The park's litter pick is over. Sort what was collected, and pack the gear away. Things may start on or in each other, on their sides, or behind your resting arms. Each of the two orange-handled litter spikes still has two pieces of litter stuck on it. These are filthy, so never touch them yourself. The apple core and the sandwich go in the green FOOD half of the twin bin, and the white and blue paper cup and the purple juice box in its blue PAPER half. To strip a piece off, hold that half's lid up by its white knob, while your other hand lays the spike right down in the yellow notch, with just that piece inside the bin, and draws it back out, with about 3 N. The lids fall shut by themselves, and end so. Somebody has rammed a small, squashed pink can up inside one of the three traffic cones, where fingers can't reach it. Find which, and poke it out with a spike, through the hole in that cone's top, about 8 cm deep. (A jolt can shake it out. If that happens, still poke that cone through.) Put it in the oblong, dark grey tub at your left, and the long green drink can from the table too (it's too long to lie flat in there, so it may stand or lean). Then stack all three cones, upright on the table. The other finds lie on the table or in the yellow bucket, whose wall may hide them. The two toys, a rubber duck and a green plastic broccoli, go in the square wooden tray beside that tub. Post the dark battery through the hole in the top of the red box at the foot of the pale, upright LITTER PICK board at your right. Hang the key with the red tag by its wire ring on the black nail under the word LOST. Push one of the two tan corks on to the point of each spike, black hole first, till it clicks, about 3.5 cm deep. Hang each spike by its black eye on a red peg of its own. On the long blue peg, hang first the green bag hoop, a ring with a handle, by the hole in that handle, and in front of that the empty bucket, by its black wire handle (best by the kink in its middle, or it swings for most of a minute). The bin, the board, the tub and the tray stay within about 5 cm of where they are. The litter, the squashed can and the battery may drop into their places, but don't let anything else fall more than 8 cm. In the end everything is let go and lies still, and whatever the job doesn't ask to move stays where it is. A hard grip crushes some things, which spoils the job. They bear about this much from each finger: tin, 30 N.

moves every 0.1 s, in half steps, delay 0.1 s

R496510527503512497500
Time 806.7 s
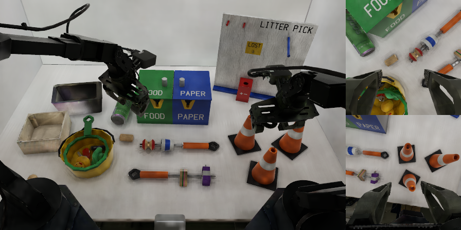C544 R563625365492594533599503515067 L472628388511598519423496563066

R493518552506524492500
R490514547506514492500
R488508551510510493500
R493508555513516496500
R491508557514518497500
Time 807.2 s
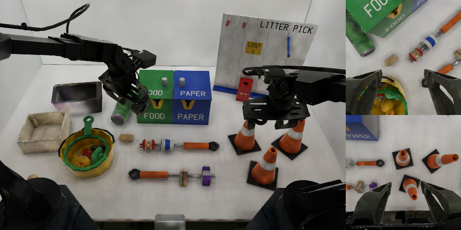C544 R563629373502593536600500497067 L472628388511598519423496563066

R490500541511508497500
R491498537510504499491
R491498534508506500491
R491500534508506500495
R491498531508506500500
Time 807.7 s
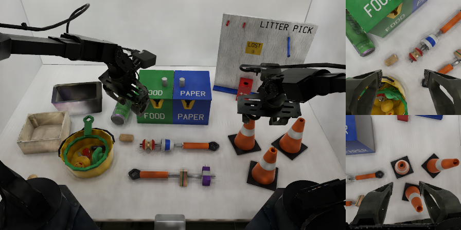C544 R562632379505592540599500488058 L472628388511598519423496563066

R490498527508504500500
R490496524508502500500
R491494523507500501500
R493496521507500501500
R493494524507502501500
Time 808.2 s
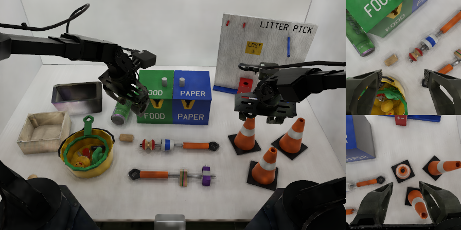C544 R561633382507590543599501483058 L472628388511598519423496563066

R494492523506502500500
R496492516
R494490511
R494492508
R493492510
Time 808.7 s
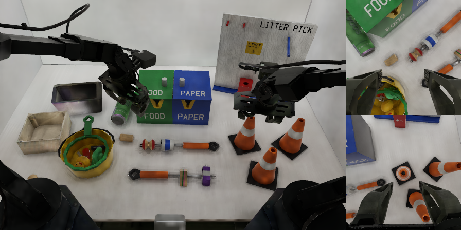C544 R561633384507590544598501480058 L472628388511598519423496563066

R493492510
R496494507
R497496503
R499496501
hold
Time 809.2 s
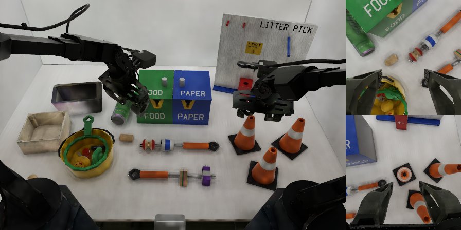C544 R560632385507589545598501482058 L472628388511598519423496563066

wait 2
R500498489499514504500
R504500476496530507500
R506498466496538507500
R507498462494540506500
R509504458493540504500
R510504456491540503500
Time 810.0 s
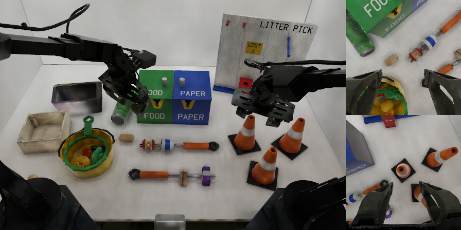C544 R560631380513591540590506458058 L472628388511598519423496563066

R512506455493540501500
R513506453494540500500
R513506451494540497500
R513506451493540496500
R514508449494540494500
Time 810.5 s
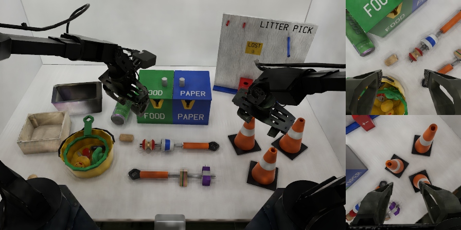C544 R560631373522592532572507431058 L472628388511598519423496563066

R516506451496540493500
R516506451496538490500
R516506456497532489500
R514506463497526489500
R516510468497520489500
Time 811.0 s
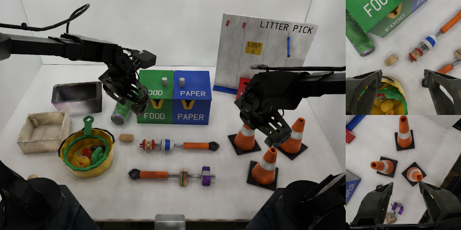C544 R560631365532592524549506413058 L472628388511598519423496563066

R516508470497516489500
R516508473497512489500
R514508475496510490500
R514508475496510490500
R514508477496510490500
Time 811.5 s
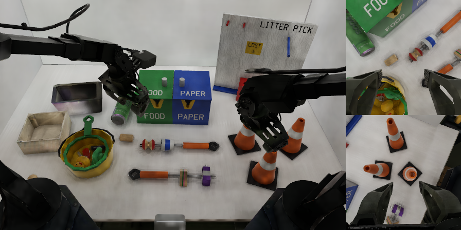C544 R560631361539590520538505407058 L472628388511598519423496563066

R513508479497508491500
R514508483496506493500
R514508486496502493500
R513508487496502493500
R511508489497500494500
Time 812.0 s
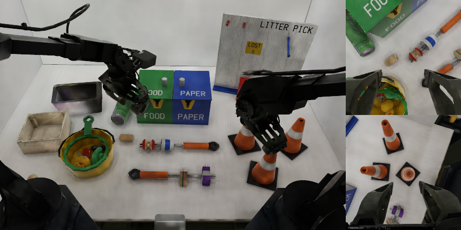C544 R561631360541589519534504406058 L472628388511598519423496563066

R513508490496500496500
R510506493
R507504496
R506502497
R503502497
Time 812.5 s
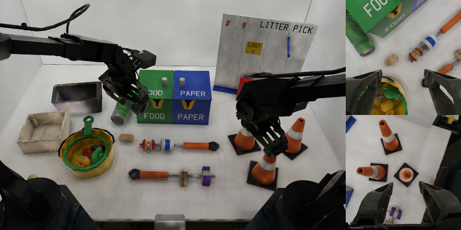C544 R562632359543589518534503406058 L472628388511598519423496563066

hold
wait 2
R510520501
R516534502
R517540503
R511528503
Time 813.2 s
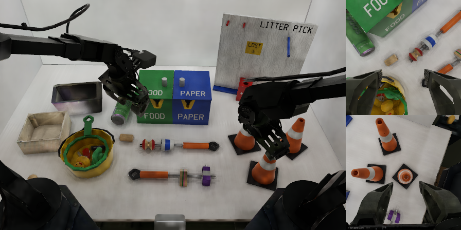C544 R564637359543589517535501406058 L472628388511598519423496563066

R510524504
R510522504
R508520503
R507516501500500500500
R504512501
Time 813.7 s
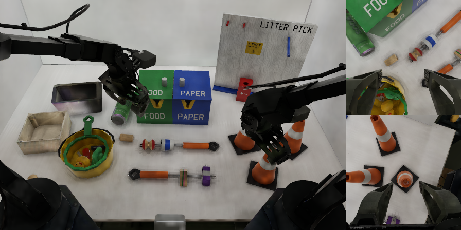C544 R566641359543589517535501406058 L472628388511598519423496563066

R504510501
R506510503
R506512503
R506512503
R503508503
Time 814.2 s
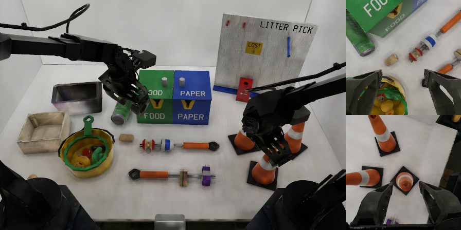C544 R567643360543589517535501406058 L472628388511598519423496563066

R500504500
hold
hold
hold
R499500501501500501495
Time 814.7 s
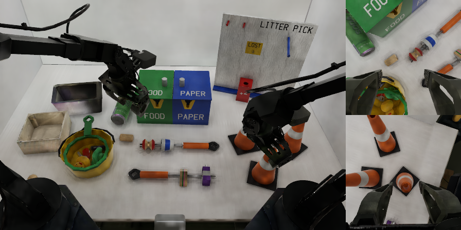C544 R568644360543589517535501406058 L472628388511598519423496563066

R500500500501500501495
R499500501501500501490
R499500501500500500490
R499500501500500500490
R500500500500500500490
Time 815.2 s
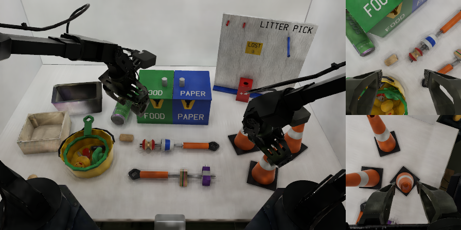C544 R568644360543589517535501406045 L472628388511598519423496563066

R499498501500500500490
R499498501500500500490
R500498500500500500490
R500500500500500500490
R499500501500500500495
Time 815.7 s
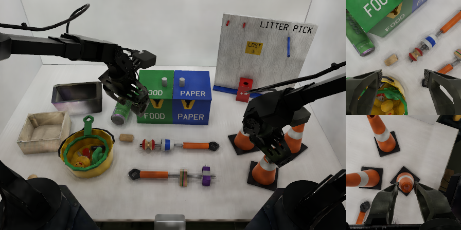C544 R568644360543589517535501406033 L472628388511598519423496563066

R499500501500500500495
R500500500500500500495
R500500500500500500505
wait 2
R503452506501504501500
R507404510
R514374520501512501500
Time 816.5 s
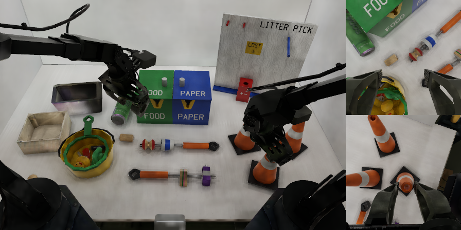C544 R568637360543589516535501406033 L472628388511598519423496563066

R521368524501518501500
R532374536501520501500
R542378546503520500500
R551414554503522500500
R555446558503522500500
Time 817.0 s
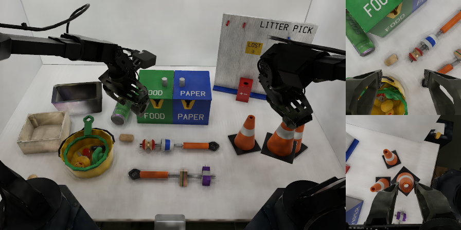C544 R574614366545589510523500403033 L472628388511598519423496563066

R558468564503520500500
R541480547503514500500
R541488550503512500500
R548492557503512500500
R560494567503516500500
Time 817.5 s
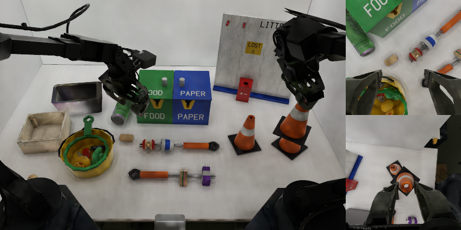C544 R585609378546589503508499400033 L472628388511598519423496563066

R545494548504512499500
R541502547504518499500
R542508554504526499500
R538534544504522499500
R522558526504512499500
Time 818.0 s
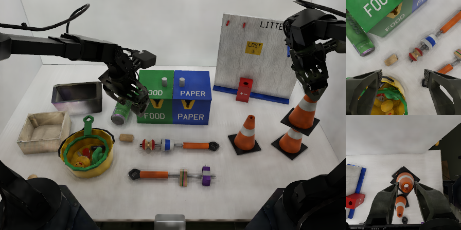C544 R595613387546589495492499400033 L472628388511598519423496563066

R508552514
R503558506
R504558501
R501558501
R501540501
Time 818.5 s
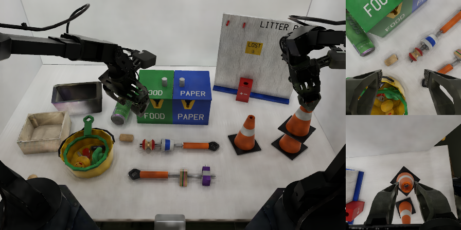C544 R596624389546589496490501400033 L472628388511598519423496563066

R503532500
R501528501
R503526500
R503520500
R503516500
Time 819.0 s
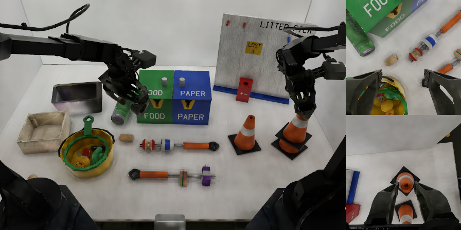C544 R596632389546589496490501400033 L472628388511598519423496563066

R501514499
R501512499
R501512501
R501512501
R501512501
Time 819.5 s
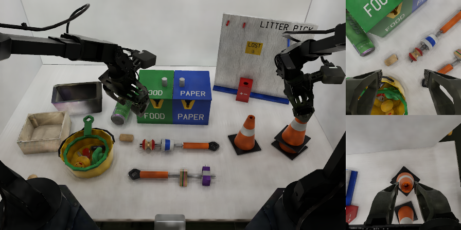C544 R596635389546589496490501400033 L472628388511598519423496563066

R501508499
R501502499
hold
R501498501500498500516
R501500499500498500516
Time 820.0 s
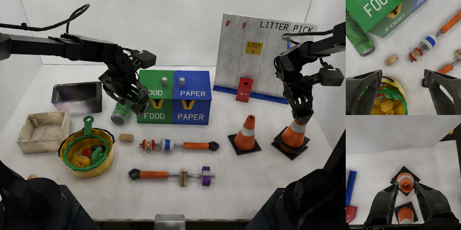C544 R596636389546589496490501400037 L472628388511598519423496563066

R501498501503498500511
hold
hold
hold
R501496501
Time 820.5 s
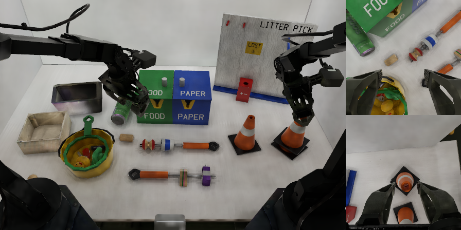C544 R596636389546589497491501400048 L472628388511598519423496563066

hold
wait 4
R483474500 L470498498500490500500
R467450504 L442494495497480500500
R453432507 L419490495497474500500
R460448511 L441496494497480500500
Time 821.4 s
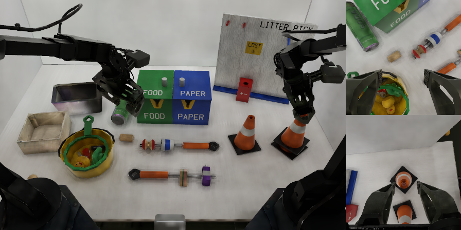C544 R594632388546589496490501401048 L466627387509598518419497558066

R453470510500488503500 L442496493497480500500
R442484510497478503500 L435496488497476500500
R431488509496472504500 L424492491497472500500
R424494508494468503500 L418494491497468500500
R424498505493466504500 L417494490499466499500
